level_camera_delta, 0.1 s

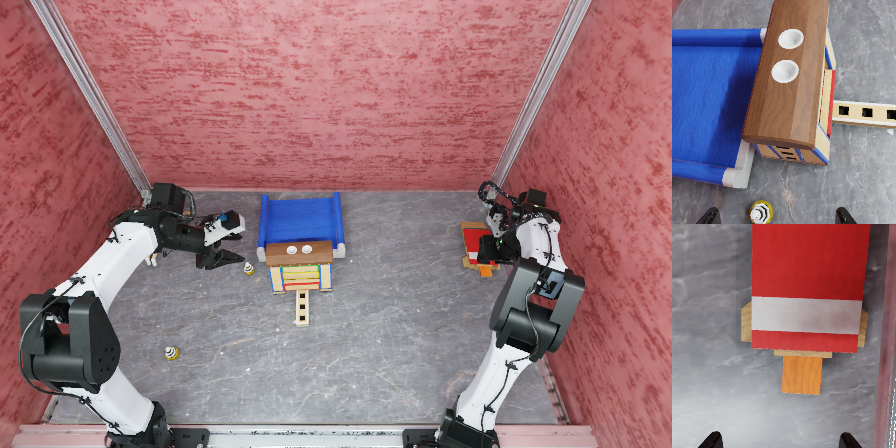R 408 795 538, -2 96 27, 100 2 -2, 57. L -229 704 506, 72 65 25, 21 14 -97, 56. Camera 893, 0 77 64, 100 0 0

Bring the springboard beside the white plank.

R511513498499504497501 L500500500500500500501
